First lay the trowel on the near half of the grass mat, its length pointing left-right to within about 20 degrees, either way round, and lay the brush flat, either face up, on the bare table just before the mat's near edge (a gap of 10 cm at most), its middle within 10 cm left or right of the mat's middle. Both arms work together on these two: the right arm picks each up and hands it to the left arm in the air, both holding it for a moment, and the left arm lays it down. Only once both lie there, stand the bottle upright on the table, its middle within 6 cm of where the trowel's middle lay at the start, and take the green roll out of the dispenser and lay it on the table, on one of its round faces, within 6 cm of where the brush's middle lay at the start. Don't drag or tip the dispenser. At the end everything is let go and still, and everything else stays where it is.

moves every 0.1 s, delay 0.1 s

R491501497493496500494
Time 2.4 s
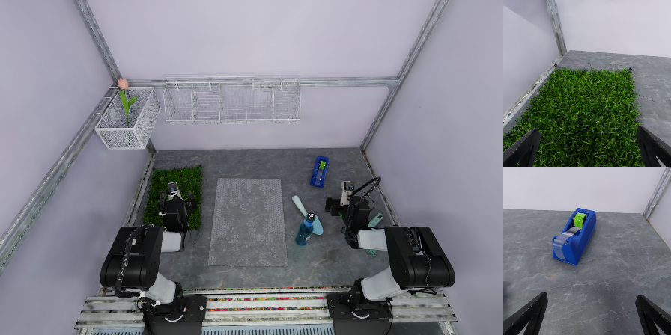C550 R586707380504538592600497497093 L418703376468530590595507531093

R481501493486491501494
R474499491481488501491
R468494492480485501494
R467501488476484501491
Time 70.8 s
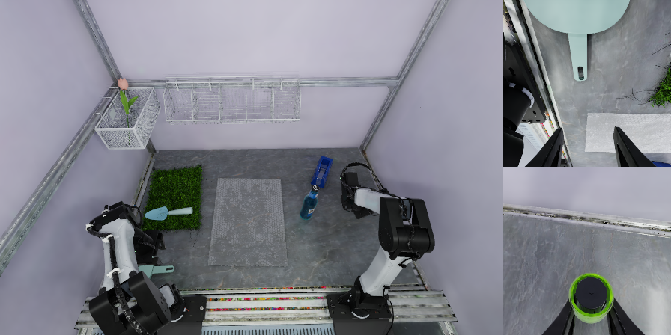C550 R620719367570569520520507402033 L420699312522598499497502600049

R498481482509491480490
R495480483509491480490
R491482484510491481490
R490484487510492483490
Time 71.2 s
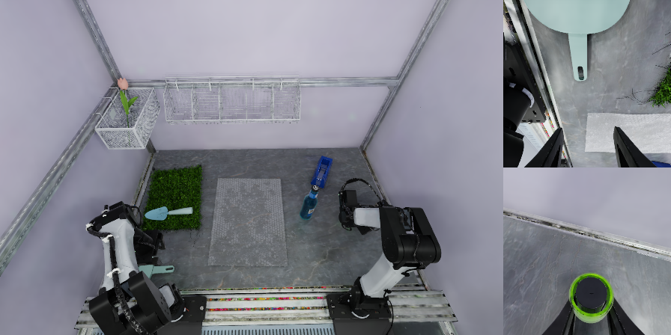C550 R623720354582553521528495404033 L420699312522598499497502600049

R490484495512493487490
R490489504513494493490
R490494510514495497490
R489499511514495501490
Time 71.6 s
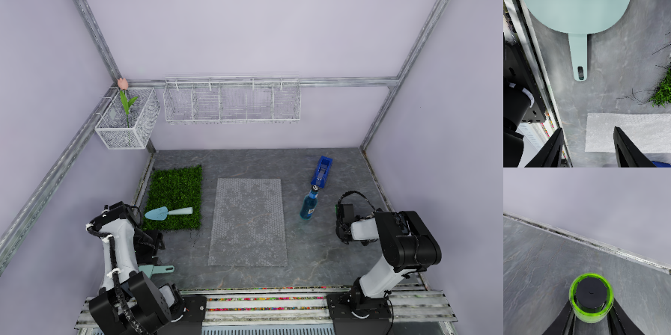C550 R623720347588540523530489405033 L420699312522598499497502600049

R488503510512495502490
R488500511511495503490
R487499513511495504490
R487500514511495504490
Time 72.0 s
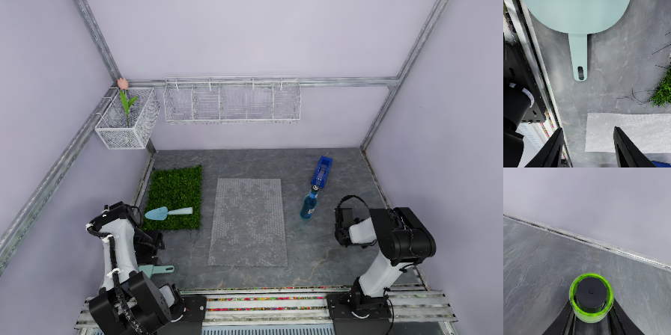C550 R623723346589538524530490405033 L420699312522598499497502600049

R488503513510495504490
R488504512509495504490
R488502512510495504490
R488498513510495504490
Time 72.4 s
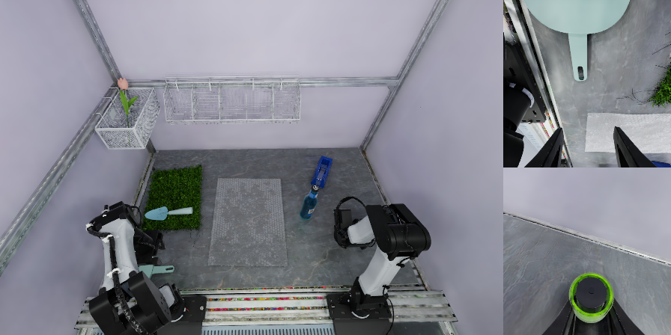C550 R623725346589537524530490405033 L420699312522598499497502600049

R488496513510495504490
R488495513510495504490
R488495512509495504490
R488495511508495504490
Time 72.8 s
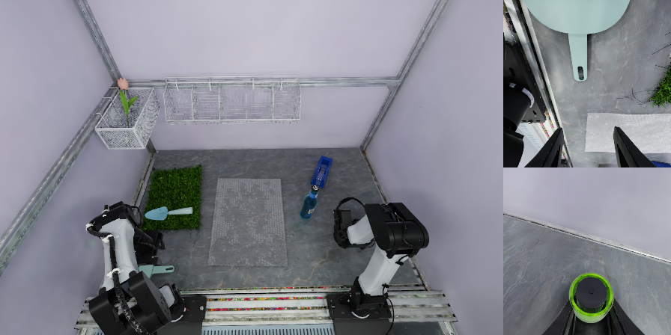C550 R623726346590537525530491405033 L420699312522598499497502600049

R488495511508495504490
R490495510507496504490
R493495509507497504490
R495497507506498504490
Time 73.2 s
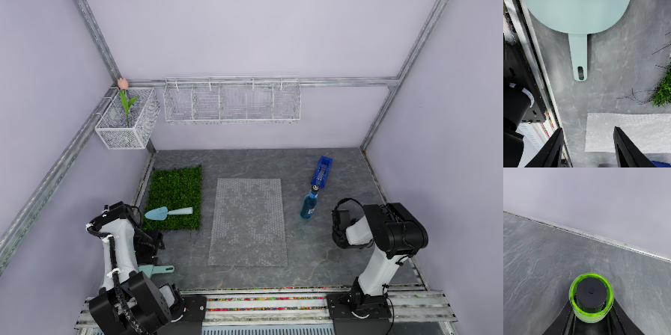C550 R621725348589537528533494406033 L420699312522598499497502600049

R497500504503499503490
R498502502
R499502501
hold
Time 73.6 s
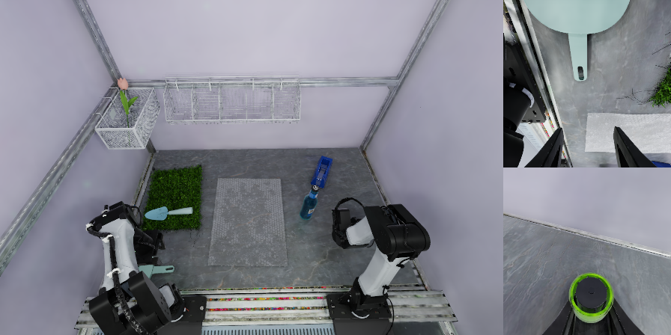C550 R620724349587538531534499406033 L420699312522598499497502600049

hold
hold
hold
hold
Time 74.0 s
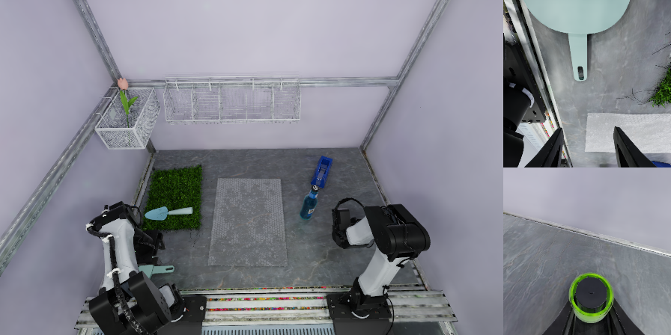C550 R620725349587538531534499406033 L420699312522598499497502600049

hold
hold
R500499501501500500529
R500499501501500500529
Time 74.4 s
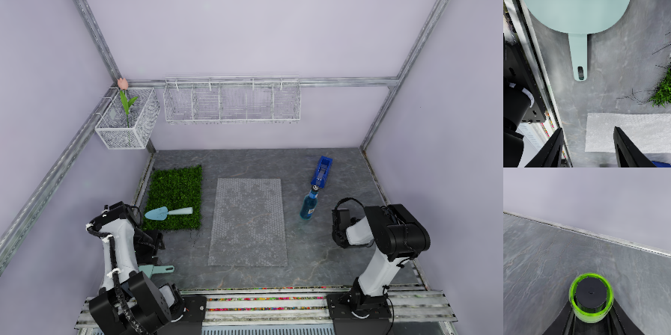C550 R620725349587538531534499406034 L420699312522598499497502600049

R500499500500500500525
hold
hold
hold
